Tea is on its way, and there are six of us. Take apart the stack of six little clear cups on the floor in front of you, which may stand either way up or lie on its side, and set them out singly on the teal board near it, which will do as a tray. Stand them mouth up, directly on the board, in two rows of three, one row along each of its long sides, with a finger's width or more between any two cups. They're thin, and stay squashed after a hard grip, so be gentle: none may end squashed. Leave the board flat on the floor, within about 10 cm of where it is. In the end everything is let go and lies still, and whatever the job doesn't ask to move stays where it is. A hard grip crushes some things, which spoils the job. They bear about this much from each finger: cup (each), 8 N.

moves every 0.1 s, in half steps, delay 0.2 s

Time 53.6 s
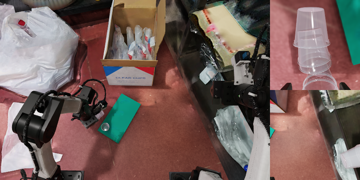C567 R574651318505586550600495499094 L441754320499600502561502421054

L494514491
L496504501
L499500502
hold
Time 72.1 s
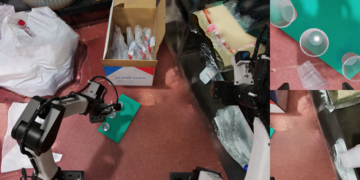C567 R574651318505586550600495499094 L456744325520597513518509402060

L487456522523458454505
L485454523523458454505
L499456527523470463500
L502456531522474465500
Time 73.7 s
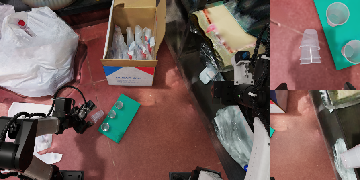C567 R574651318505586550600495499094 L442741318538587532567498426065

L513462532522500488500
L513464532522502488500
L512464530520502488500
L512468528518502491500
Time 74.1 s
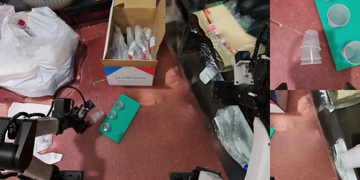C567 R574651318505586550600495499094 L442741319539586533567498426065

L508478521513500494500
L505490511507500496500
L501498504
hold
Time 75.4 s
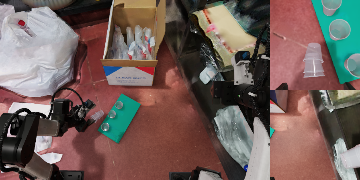C567 R574651318505586550600495499094 L444744321546579541567499426061

L516534535526498481500
L516534535526498481500
L516530535526500482500
L516522537527500484500
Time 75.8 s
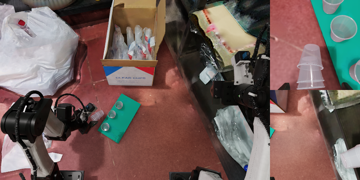C567 R574651318505586550600495499094 L446753323552572546568498427059

L515514539527500486500
L511500541524500489500
L509500535519500493495
L508502529513500494495
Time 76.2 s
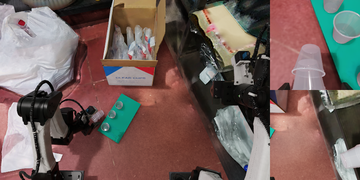C567 R574651318505586550600495499094 L448758325556565551568499427059

L508514521507500496500
L508520514
L509522510
L509524510
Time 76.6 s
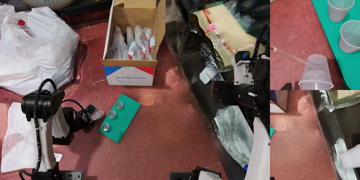C567 R574651318505586550600495499094 L448758328557562555569501428054

L508518506
L506514507
L505508505
L505510505
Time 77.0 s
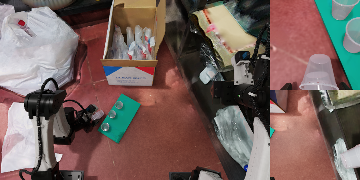C567 R574651318505586550600495499094 L448760329557561555569501428054

L505510503
L505510503
L504508501
L504506501
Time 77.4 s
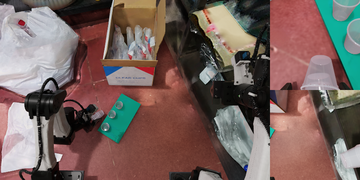C567 R574651318505586550600495499094 L448761329557561555569501428054

L504502499
L502502499
hold
hold
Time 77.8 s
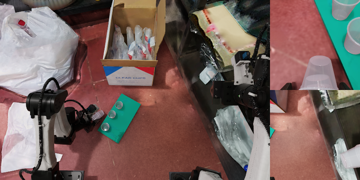C567 R574651318505586550600495499094 L449761329557561555569501427054

hold
L502502499500500500495
L506500498500500500495
L504500499500500500495
L502500501502500501495
L499500502502498501495
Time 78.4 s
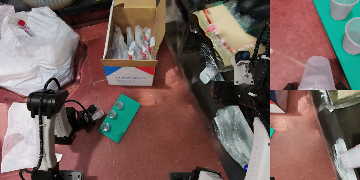C567 R574651318505586550600495499094 L450761329558560555568501427048

L498500501501498502495
L497500503501498502495
L497500503501498502495
L496500501501498502495
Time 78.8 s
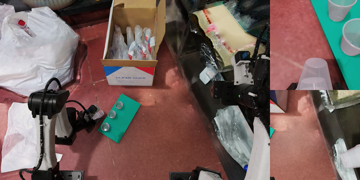C567 R574651318505586550600495499094 L450761329558560555568501427041

L496500501501498502495
L496500501500498500495
hold
hold
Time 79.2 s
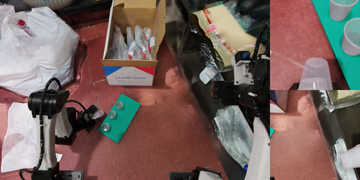C567 R574651318505586550600495499094 L450761329557560555569501427038

L498500501500500500509
hold
hold
hold
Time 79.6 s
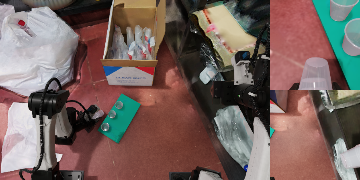C567 R574651318505586550600495499094 L450761329557560555569501427037

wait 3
L499496498494502508500
L499492496486504516500
L495488495481504522500
L496488493476506527500
L493500481471506531500
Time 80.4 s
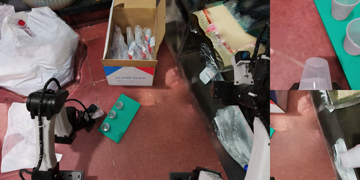C567 R574651318505586550600495499094 L450760330556563554569502427037

L491508475466508534500
L489508474466508534500
L487504475464508537500
L486502473462508537500
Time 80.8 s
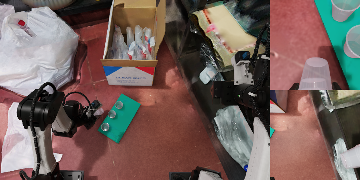C567 R574651318505586550600495499094 L450757331548575546566504425037

L486498471461508540500
L485494469460508542500
L484492463458508543500
L485482461464514543500
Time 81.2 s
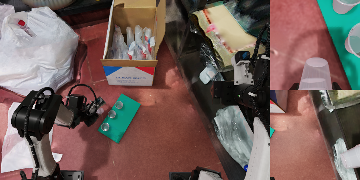C567 R574651318505586550600495499094 L450756331536587534563504423037

L487470458470518541500
L494456456477528544500
L503444458481534545500
L509438458483538546500
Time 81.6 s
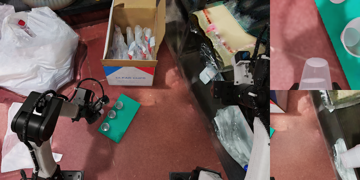C567 R574651318505586550600495499094 L450752329522595522556506418037

L507438457484540548500
L507446450484540548500
L508452446485540550500
L510462439485538550500
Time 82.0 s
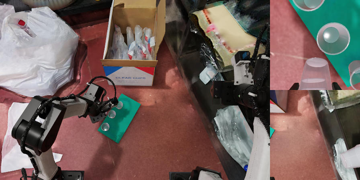C567 R574651318505586550600495499094 L456745327508598516538512408037

L512468437486538549500
L512476437487538551500
L507484436488538553500
L505490436486538554500
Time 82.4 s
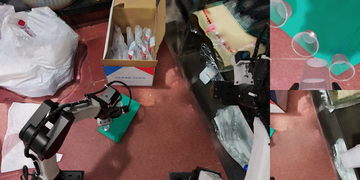C567 R574651318505586550600495499094 L465740320494599514516515402037

L499494436486538556500
L498494438487538558500
L498492440487538558500
L497506443488534555500
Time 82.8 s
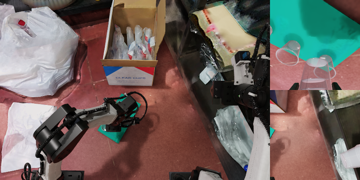C567 R574651318505586550600495499094 L473741313479597515493514401037

L491516444489530553500
L476512459491520544500
L465516472492512533500
L461514486495504526500
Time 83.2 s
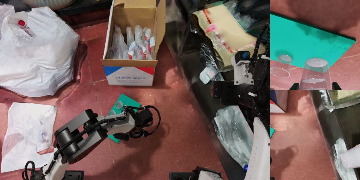C567 R574651318505586550600495499094 L479745306466593518475509404037

L464520491496502522500
L467522492495502520500
L474518495498502517500
L479514498500502515500
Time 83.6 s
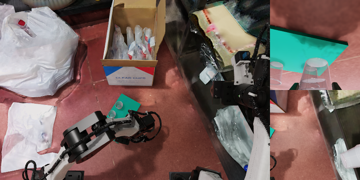C567 R574651318505586550600495499094 L477749304462591516473506404037

L479512499499502513500
L479512499499502513500
L479512498499502513500
L478512496499502513500
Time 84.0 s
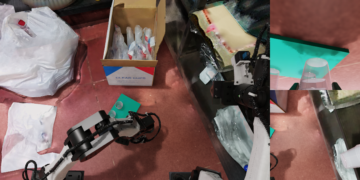C567 R574651318505586550600495499094 L477752304462591516473506404037

L476508496498502515500
L474502495498500515500
L474498495498500515500
L476494496497502513500
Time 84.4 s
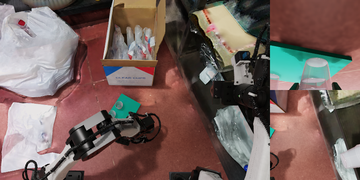C567 R574651318505586550600495499094 L477754304462591517473506404037

L476494496498502515500
L476494496498502515500
L476494496497502513500
L478492494497500511500
L481492493496500509500
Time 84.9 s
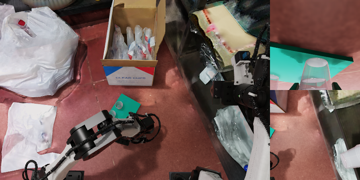C567 R574651318505586550600495499094 L477755305460590517472506404037

L486494493496500507500
L490496494
L497498497
hold
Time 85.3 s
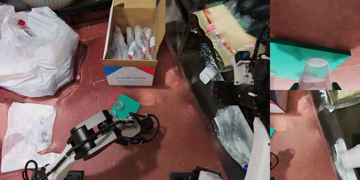C567 R574651318505586550600495499094 L475754304457589516472504404037

hold
hold
hold
L502504499502500499506
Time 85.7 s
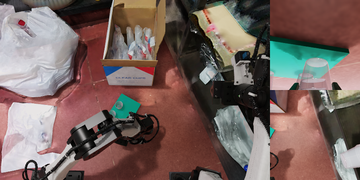C567 R574651318505586550600495499094 L474754304456589516472503404037

L502506499
L500506500
L501504502
L503502503501500498526
L502502501502500499526
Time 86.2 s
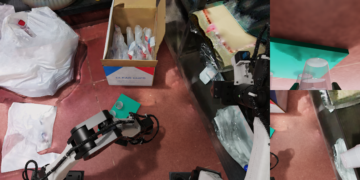C567 R574651318505586550600495499094 L474754303456588516472503404037

L502502501502500499515
L502502501
L501502504
L501502504
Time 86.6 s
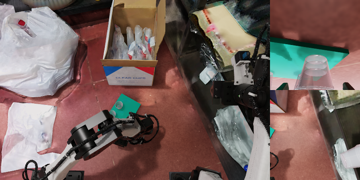C567 R574651318505586550600495499094 L474754304456588516472503404062

L502500501496502485500
L504498501490506472500
L506494498485510461500
L518482504482512451500
L536478509484516442500
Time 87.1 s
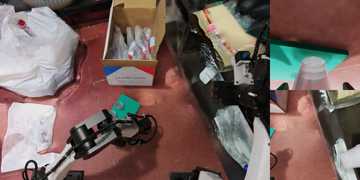C567 R574651318505586550600495499094 L470756302458590513471501404062

L541480507484518440500
L538482502482520441500
L540482502482520441500
L540482502487518452500
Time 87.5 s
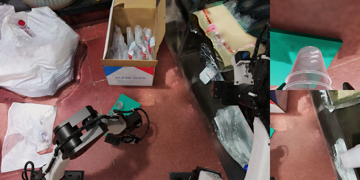C567 R574651318505586550600495499094 L470754303478597506468499405062

L542482503494514462500
L540484502498512471500
L531484500500508477500
L525482501501506481500
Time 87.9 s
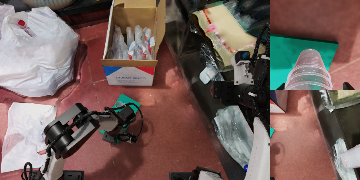C567 R574651318505586550600495499094 L472754303491600501464498407062

L525482501501506481489
L522482504502504485489
L516490504501502489494
L505498503
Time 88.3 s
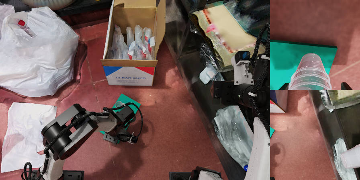C567 R574651318505586550600495499094 L474753303496600501462500408054

hold
L496502499
hold
hold
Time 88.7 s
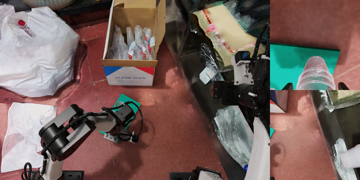C567 R574651318505586550600495499094 L475752303500600501461501408051

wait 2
L502502499501500502495
L506502498501500502495
L506502498501500502495
L504502499501500502495
L502502501501498502495
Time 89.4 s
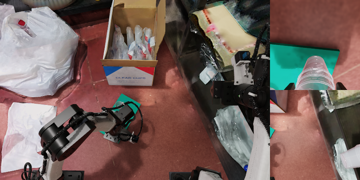C567 R574651318505586550600495499094 L475752303500600501461501408046

L502502501501498502495
L502502501501498502495
L502502501501500502495
L502496501501500502495
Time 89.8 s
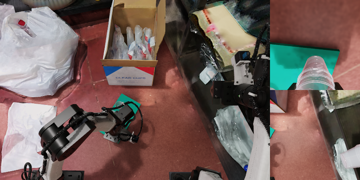C567 R574651318505586550600495499094 L475752303500600501461501408040

L502488501
L502472501
L500456500
L500438500
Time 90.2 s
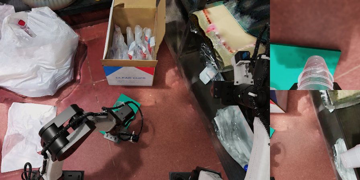C567 R574651318505586550600495499094 L476752304500600502461502408037

L500426500
L499428498
L494436493
L502458516495500505500
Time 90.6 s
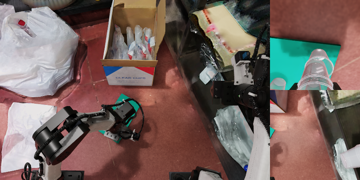C567 R574651318505586550600495499094 L477743305502600503461503408037

L513474542495500505500
L524498564
L517528564494500508500
L503546549491502511500
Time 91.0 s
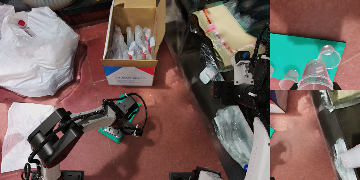C567 R574651318505586550600495499094 L483737312504600505462507408037

L494536524491504511500
L491536511494506508500
L488538503494504508500
L486546504495504505500
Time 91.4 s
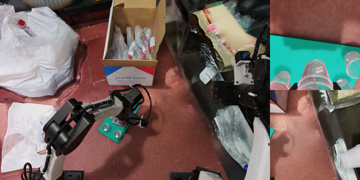C567 R574651318505586550600495499094 L486742319502600504463504407037

L489546507497504505500
L495536512
L497532513
L497530513
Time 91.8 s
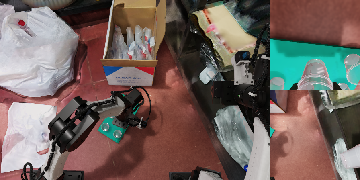C567 R574651318505586550600495499094 L484748318499600501462500407037

L497530511
L497530511
L497530511
L494526510
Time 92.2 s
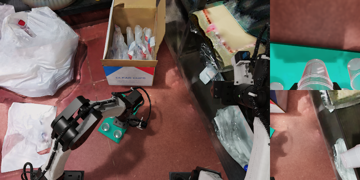C567 R574651318505586550600495499094 L485750318500600501462501408037

L494520508
L494514508
L494512508
L492512508
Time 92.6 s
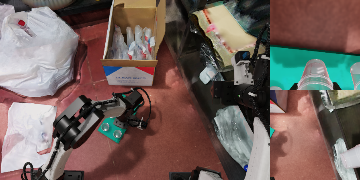C567 R574651318505586550600495499094 L485752319500600501462501408037

L491512506
L493512506
L495508504
L499504502
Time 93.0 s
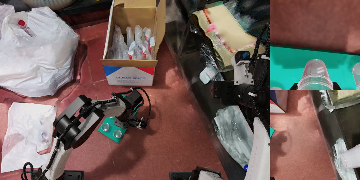C567 R574651318505586550600495499094 L485753319500600501461501408037

hold
hold
hold
hold
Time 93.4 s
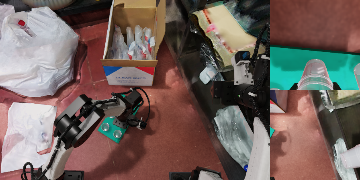C567 R574651318505586550600495499094 L484753320499600501461501408037

L500500500500498500513
L500500500500498500513
L500500500500498500508
hold
hold
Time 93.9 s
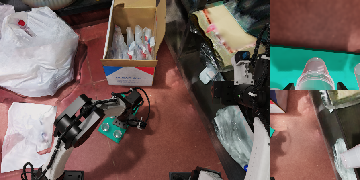C567 R574651318505586550600495499094 L484753320499600501461501408049

hold
L502494499
L504490499
L504490499
L501490498
L501492496
L501492496
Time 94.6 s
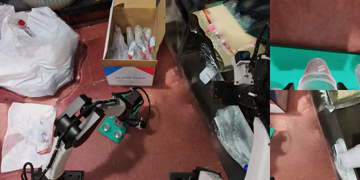C567 R574651318505586550600495499094 L484753320500600502461501408049

L501492496
L501492496
L501492496
L499492496
L499492496
L499492496
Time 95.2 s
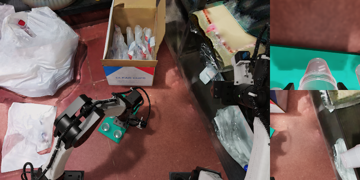C567 R574651318505586550600495499094 L485753320500600502461502408049

L499494496
L499494498
L500494500
L501494502
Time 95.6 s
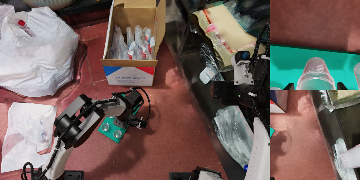C567 R574651318505586550600495499094 L484753319499600501462500408049

L501494502
L502494501
L502494501
L502496501
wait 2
